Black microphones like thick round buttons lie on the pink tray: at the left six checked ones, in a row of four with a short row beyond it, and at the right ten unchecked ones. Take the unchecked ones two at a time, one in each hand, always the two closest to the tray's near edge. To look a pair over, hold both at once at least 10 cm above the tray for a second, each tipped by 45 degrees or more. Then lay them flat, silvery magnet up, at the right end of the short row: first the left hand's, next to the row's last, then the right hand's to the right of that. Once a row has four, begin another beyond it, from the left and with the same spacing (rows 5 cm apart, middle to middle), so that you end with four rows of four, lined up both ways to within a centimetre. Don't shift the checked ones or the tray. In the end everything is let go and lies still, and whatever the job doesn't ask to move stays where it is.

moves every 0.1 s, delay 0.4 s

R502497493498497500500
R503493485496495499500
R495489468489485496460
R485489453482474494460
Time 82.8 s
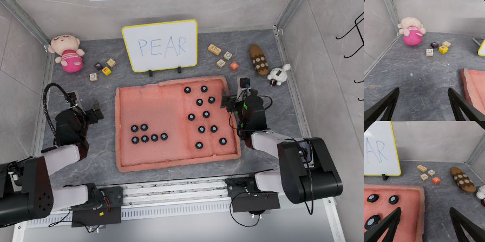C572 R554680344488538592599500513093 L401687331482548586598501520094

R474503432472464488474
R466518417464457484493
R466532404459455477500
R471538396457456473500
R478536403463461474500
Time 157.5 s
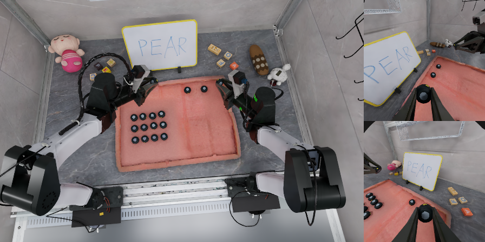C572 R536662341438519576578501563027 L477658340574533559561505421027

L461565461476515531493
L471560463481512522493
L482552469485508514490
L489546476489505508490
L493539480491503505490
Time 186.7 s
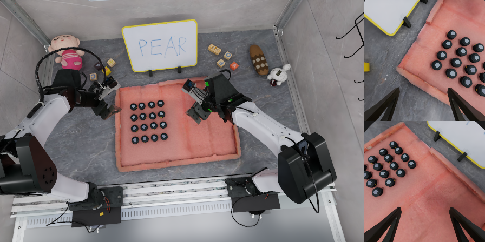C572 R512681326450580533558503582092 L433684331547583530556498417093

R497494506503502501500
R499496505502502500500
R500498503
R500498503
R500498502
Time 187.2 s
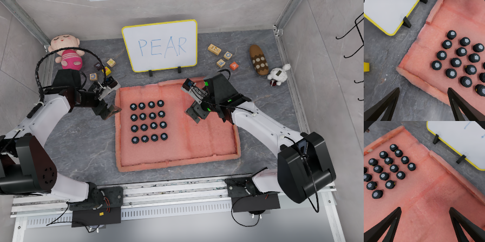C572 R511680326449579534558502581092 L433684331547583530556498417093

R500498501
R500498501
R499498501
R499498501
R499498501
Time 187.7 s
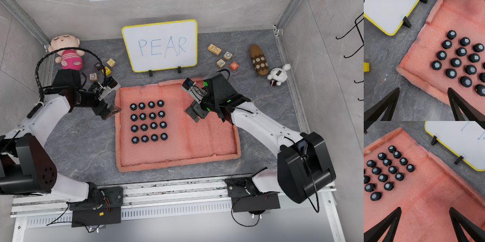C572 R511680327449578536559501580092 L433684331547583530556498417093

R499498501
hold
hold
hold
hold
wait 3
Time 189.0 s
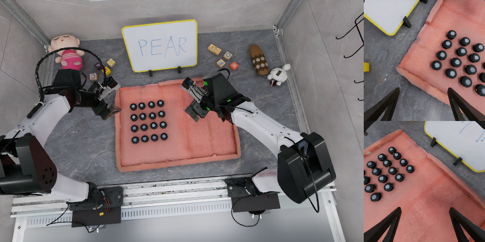C572 R511679328449578537559501580092 L433684331547583530556498417093

hold
hold
hold
hold
hold
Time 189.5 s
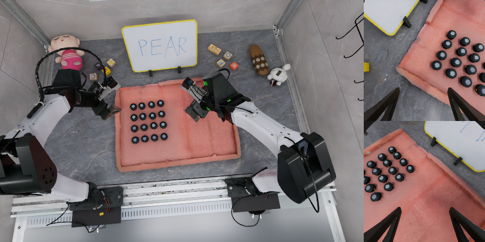C572 R511679328449578537559501580092 L433684331547583530556498417093

done
